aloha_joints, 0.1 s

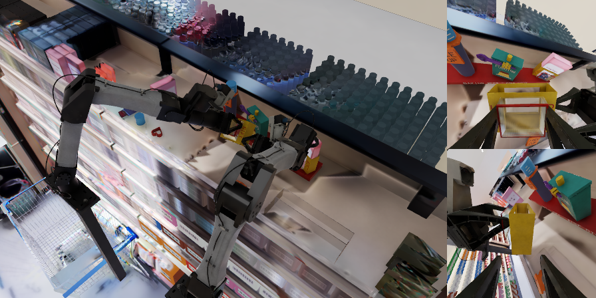R joints 4 120 89 -33 -65 -13, 446 -113 179, 12 92 -38, 63 -37 -69, 61. L joints -38 113 86 -8 -11 -35, 466 -19 196, 75 -34 -57, -13 -92 37, 65. Camera -190 -532 1023, 50 42 -75, 64 -77 0
[-0.661, 1.980, 1.499, -0.137, -0.193, -0.605, 0.70, 0.076, 2.088, 1.562, -0.569, -1.135, -0.220, 0.67]

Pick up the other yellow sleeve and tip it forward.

[-0.661, 1.980, 1.499, -0.137, -0.193, -0.605, 0.25, 0.107, 2.091, 1.533, -0.485, -1.114, -0.136, 0.67]
